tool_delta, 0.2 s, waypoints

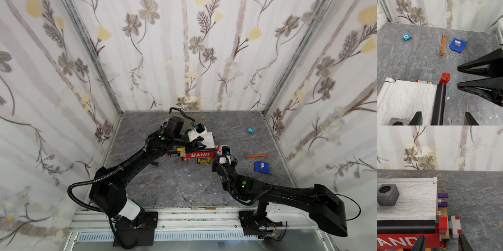R 166 699 394, -7 25 97, 100 0 7, 33. L 76 641 419, 87 47 17, 20 -1 -98, 41. Camera 893, 1 77 64, 100 -1 0

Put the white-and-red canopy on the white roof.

R502502499501499501499 L497499497501500500501
